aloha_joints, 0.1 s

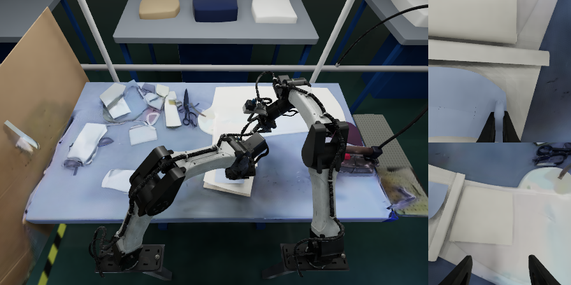R joints 8 140 130 -78 -42 -85, 464 -125 109, -5 67 -74, 100 7 -1, 61. L joints -55 121 94 -47 -2 -54, 275 -78 52, 18 -20 -96, -2 -98 20, 8. Camera -105 40 825, 56 -2 -83, -1 -100 1
[-0.958, 2.116, 1.635, -0.817, -0.035, -0.948, 0.09, 0.132, 2.442, 2.276, -1.360, -0.728, -1.491, 0.65]

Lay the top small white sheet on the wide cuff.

[-0.958, 2.140, 1.613, -0.780, -0.038, -0.958, 0.00, 0.132, 2.442, 2.276, -1.360, -0.728, -1.491, 0.66]
